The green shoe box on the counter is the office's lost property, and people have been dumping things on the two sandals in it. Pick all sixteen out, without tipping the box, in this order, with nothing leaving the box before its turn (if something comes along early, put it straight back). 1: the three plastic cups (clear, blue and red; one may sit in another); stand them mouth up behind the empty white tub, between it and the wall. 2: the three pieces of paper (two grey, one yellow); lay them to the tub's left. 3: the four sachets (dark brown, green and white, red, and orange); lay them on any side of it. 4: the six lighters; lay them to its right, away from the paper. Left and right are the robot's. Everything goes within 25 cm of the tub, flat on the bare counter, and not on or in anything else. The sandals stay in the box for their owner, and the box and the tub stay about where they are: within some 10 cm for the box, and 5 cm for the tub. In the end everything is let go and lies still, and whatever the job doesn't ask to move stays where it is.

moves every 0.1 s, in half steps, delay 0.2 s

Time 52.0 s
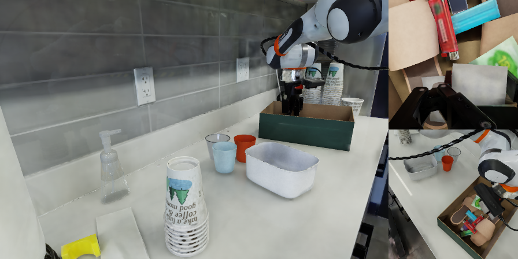C519 R602584500501599487425493434062e600485393

R502484498
R502470500
R502446500
R502426502
R504406504
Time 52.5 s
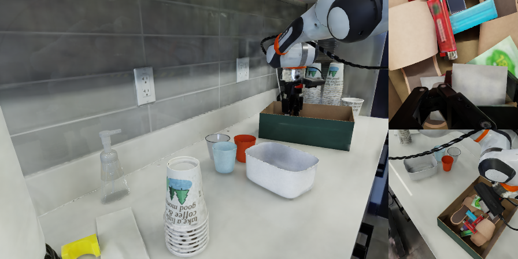C519 R601580500500599487426492434062e601483392

R508396503
R512406503
R515424505499500494490
R517454504499500492490
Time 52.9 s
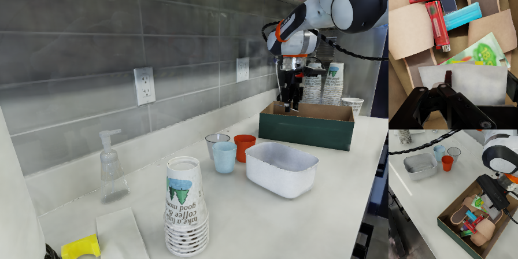C519 R600567500498599487426490434062e601479391

R519478504499500492490
R519494504499502490490
R519498504499502490490
R519498504499500490490
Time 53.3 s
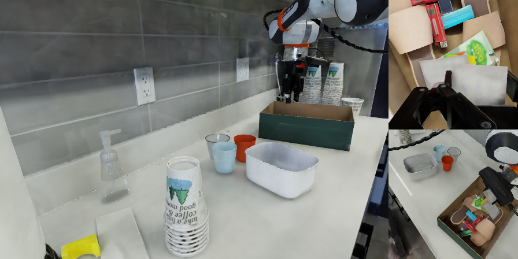C519 R600563500497599487426489434062e602477390

R519498506499500490490
R515498507501502492490
R509500507501502494490
R505504508
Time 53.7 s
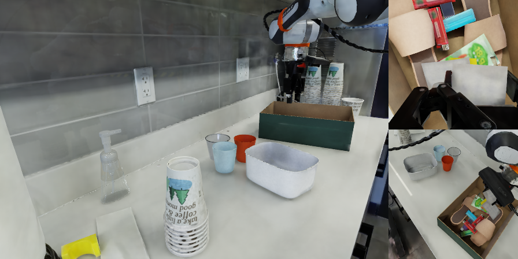C519 R602562499499599487426490433062e602477390

R501506506
R498506504
R498504502
hold
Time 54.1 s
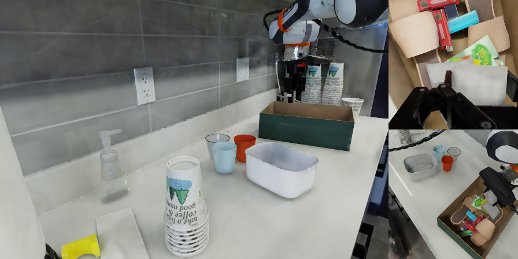C519 R602562500501599487425492434062e602477390

hold
hold
hold
hold
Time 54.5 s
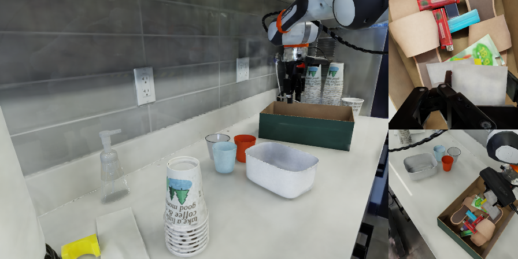C519 R602562500501599487425493434062e601476389

hold
R488480477500492502490
R477460454500486502490
R453464408502470502490
R457470410502472504490
R443484373503462506490
R437496345503454508490
R430504318503446510490
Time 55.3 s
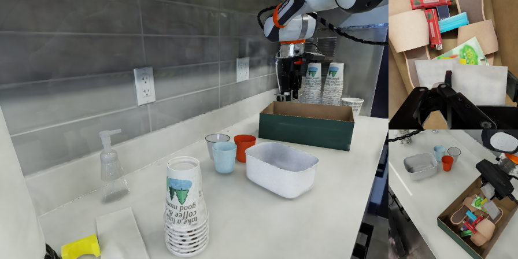C519 R596558493504599488433494426062e597467382

R420506299503442510490
R417504289503440512490
R415502287505440512490
R417502289505440514490
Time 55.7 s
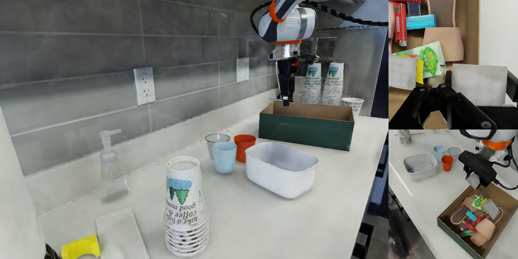C519 R585560472506599489454493411062e595451368

R419500293505440514490
R420500297507442513490
R422500301507444511490
R423500305507448511490
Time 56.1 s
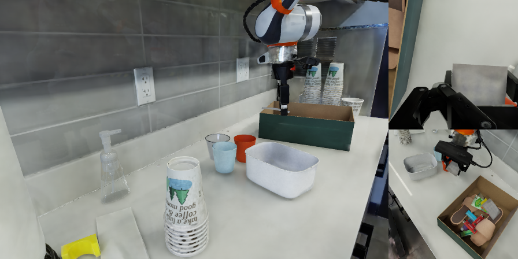C519 R571561445506599491480492402062e598439351

R423500309507448511490
R425498312507450511490
R426498316507450511490
R428500318509452511490
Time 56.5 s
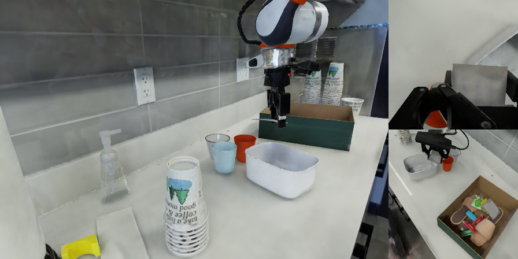C519 R556562416506600493507492401062e606432336

R428500320509452511490
R430500322509454511490
R431504326507454511490
R431508330507454509490
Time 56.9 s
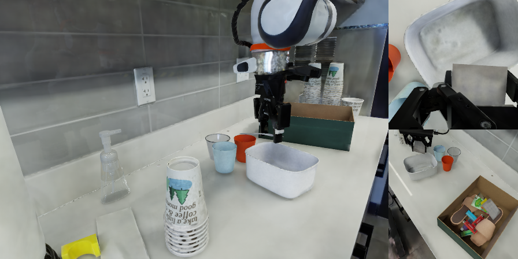C519 R543563390505600495531494405062e611430326

R459560387507462509490
R484610441505470510490
R509644491503478508490
R518658516501480506490
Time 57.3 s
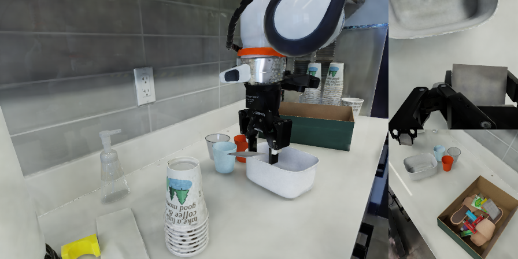C519 R536571373502600499549498413062e608431325

R514642523500484504490
R510620523500488504490
R506586518500492502490
R497560514500494504490
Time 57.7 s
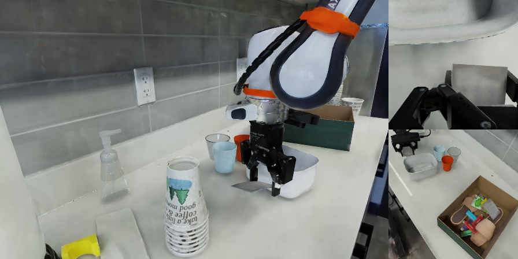C519 R539591375502600499554498416062e595434333

R493532511500496504490
R493514507501496506490
R492504505503496506490
R494502503503496506490
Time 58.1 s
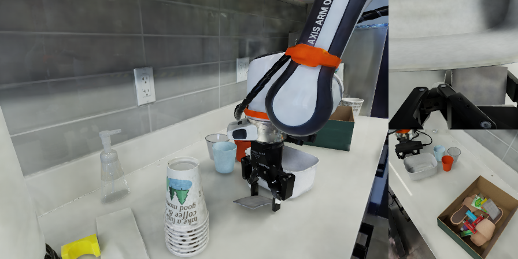C519 R539596376503600499555498416062e589437337

R496504502503496506490
R496504500
hold
R502502498
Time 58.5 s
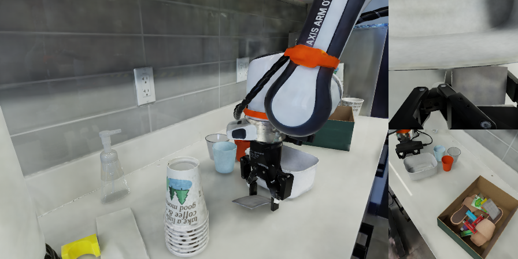C519 R538596377501600500555499417062e588437337

R504502496
R504502496
R504502496
R504502496
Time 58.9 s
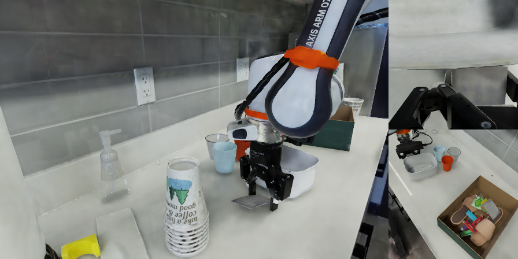C519 R538596377500600500556500417062e588437337

R504502496
R504502496
R504502496498500500514
R504502496498500500507
R504502496498500498507
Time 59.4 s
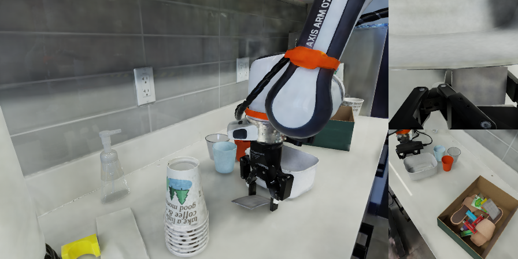C519 R538596377500600500556500417066e588437337

hold
hold
hold
hold
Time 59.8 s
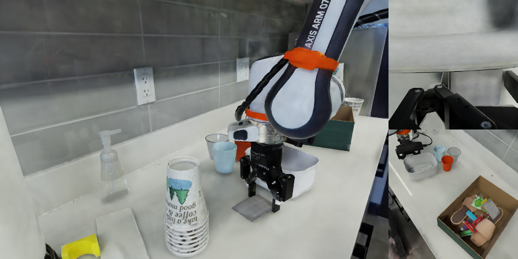C519 R539597376500600499556499417069e589437337

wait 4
R500464500
R500432500
R498378504
R503336506
R522322538
R541326568504500504500
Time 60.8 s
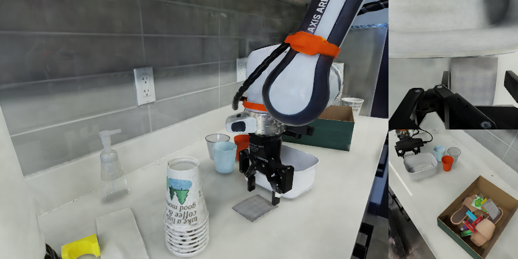C519 R538587377502600498557497418069e597434332

R565372612
R582416643
R588454660502494500500
R587476668502492498500
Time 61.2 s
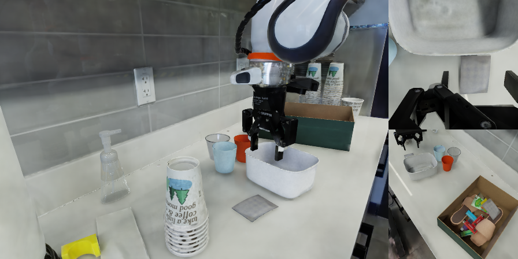C519 R544564390499600499556500417069e612430325

R581484673502492496500
R576488677501492494500
R574494680499492494500
R572498682499492494500
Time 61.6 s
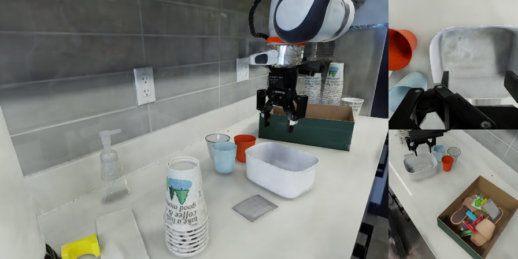C519 R558559414498600500558501418069e613430329

R570504684498492496500
R571508686498494496500
R569514686498494496505
R569518688498494496505
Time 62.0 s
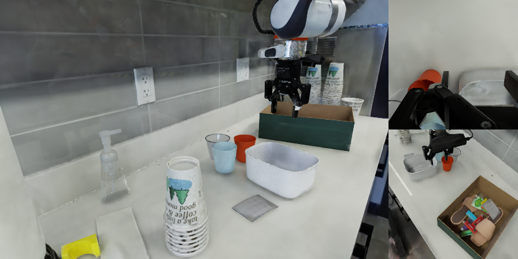C519 R572556442499600501560501420069e606435343

R569522690498492496507
R569524692498492496500
R571528694498492498506
R569528694498492498500
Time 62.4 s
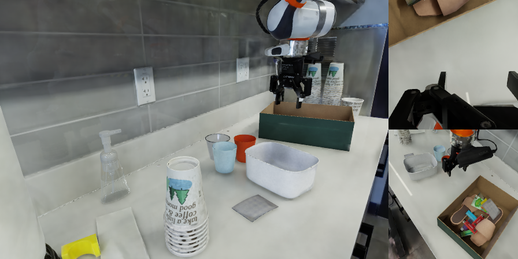C519 R582557464499600500562501421078e601442356

R567530690498492498505
R560530685500492498500
R546530660500494498500
R533528635500494500500
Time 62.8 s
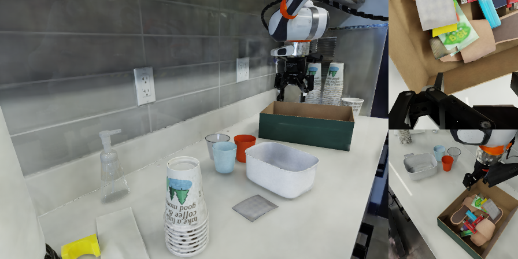C519 R595558489500600500564500423083e599455374

R511524593
R498518559
R487512535
R484508522
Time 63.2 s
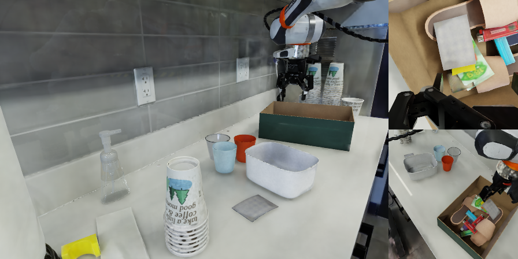C519 R601561503500600499564500424083e601468385

R487506513
R491506511
R495508509
R499508506
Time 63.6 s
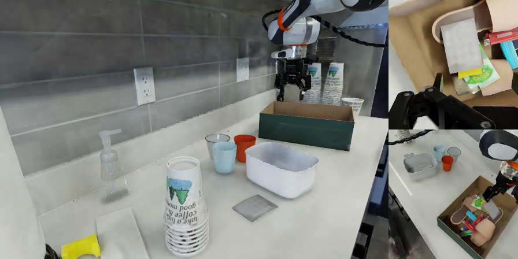C519 R599561505500600500565500424083e601471387

R500506502
hold
hold
R500496498
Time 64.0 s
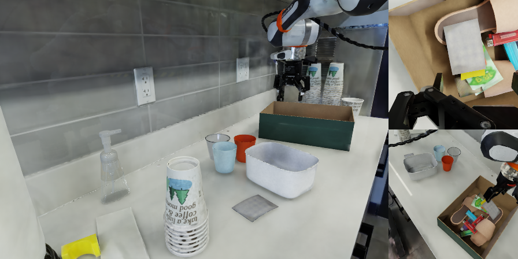C519 R599562506500600500566500425083e601473388

R500496498
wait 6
R507524513502486496500
R515552529505472493500
R520582538507468491494
R525606548509470489494
